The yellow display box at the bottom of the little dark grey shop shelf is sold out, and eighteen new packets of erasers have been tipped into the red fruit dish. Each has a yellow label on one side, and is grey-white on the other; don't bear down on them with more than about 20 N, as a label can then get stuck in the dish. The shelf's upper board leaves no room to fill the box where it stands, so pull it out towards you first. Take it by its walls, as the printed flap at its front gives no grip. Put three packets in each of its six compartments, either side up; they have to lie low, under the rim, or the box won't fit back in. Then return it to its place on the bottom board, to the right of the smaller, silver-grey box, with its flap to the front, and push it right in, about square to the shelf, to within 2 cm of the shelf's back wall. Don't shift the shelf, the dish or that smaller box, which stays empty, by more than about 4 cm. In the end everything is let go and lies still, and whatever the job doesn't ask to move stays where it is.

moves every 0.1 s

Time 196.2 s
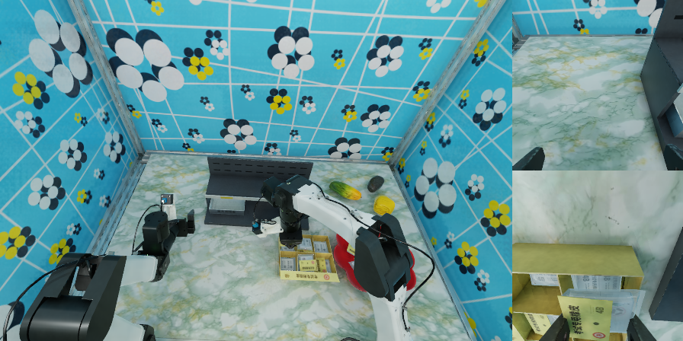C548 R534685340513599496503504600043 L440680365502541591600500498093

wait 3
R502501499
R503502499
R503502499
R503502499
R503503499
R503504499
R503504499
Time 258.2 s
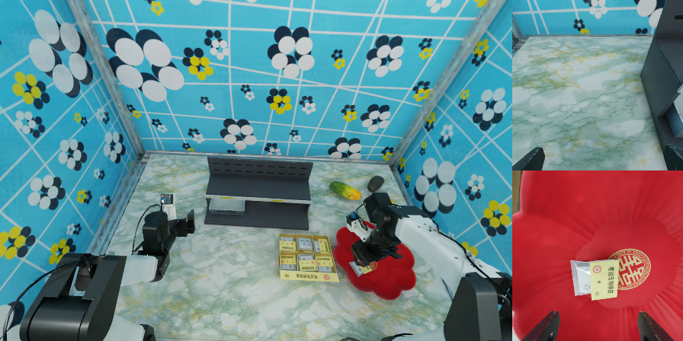C548 R591683325507600502593493537062 L440680365502541591600500498093

R503513501497499505500
R503518501497499507500
R500521501496497508500
R497520501498496507500
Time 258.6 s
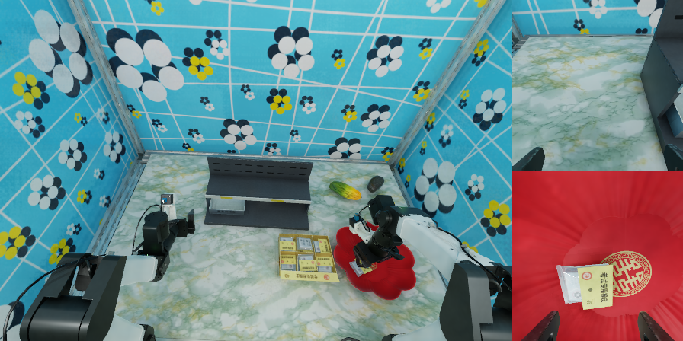C548 R594689325504600498594497535062 L440680365502541591600500498093

R495518502500496506500
R494517501501496504500
R494517501501497503500
R495516502501497503500
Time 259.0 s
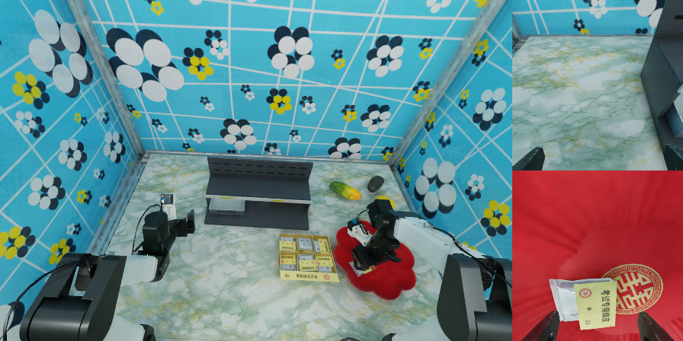C548 R594694325502600498593499536062 L440680365502541591600500498093

R495515502501497503500
R495510502501497503500
R495506501501498503500
R495503500501498503500
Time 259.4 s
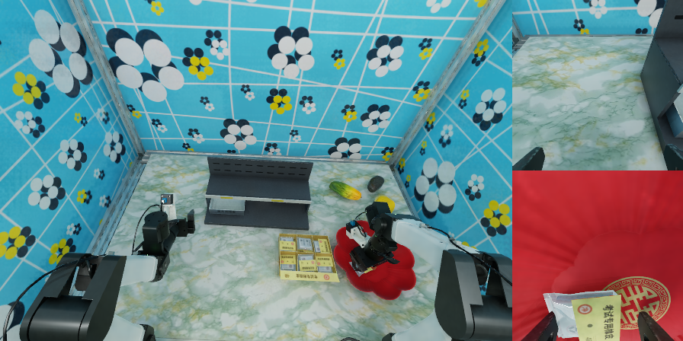C548 R594697326502600499593499536062 L440680365502541591600500498093

R495502498501498503500
R495501497500498503495
R495500498500498503495
R495500498500498503494
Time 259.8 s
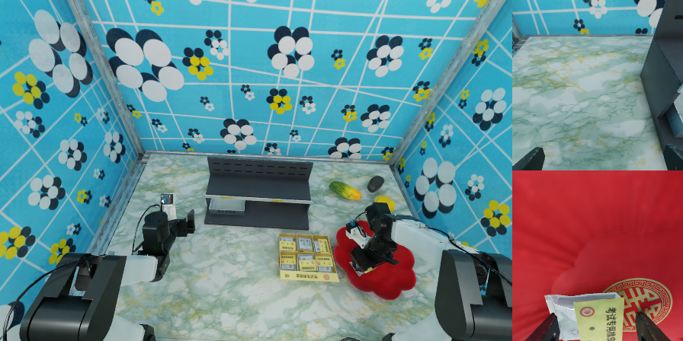C548 R594697326502600499593499536057 L440680365502541591600500498093

R495500498500498502494
R495500498500498502494
R496500498500498502494
R497499500501498502494
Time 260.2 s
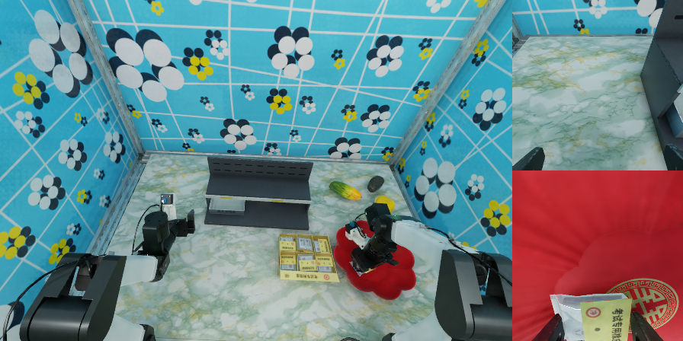C548 R593698325500600498593501537049 L440680365502541591600500498093

R498498500501499501494
R498498501501499501494
R499498500501500500494
R500498501501500500494
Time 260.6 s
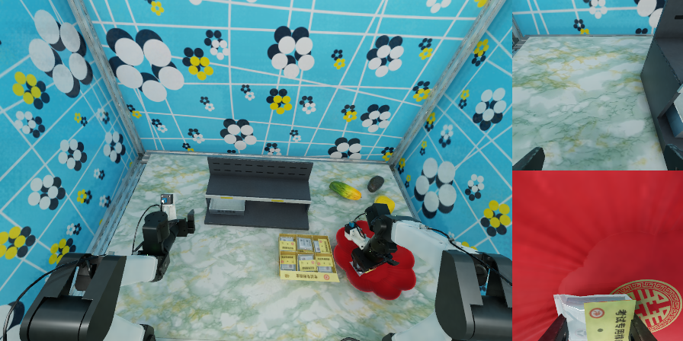C548 R593698325499600498592501538044 L440680365502541591600500498093

R500498501501500500494
R501499501501500500495
R500499501500500500507
hold
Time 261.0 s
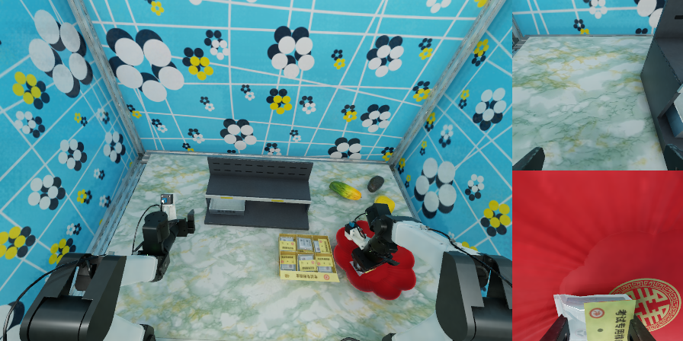C548 R593697325499600499592501538042 L440680365502541591600500498093

hold
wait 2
R500490501
R499481501500498500500
R495463501500491499500
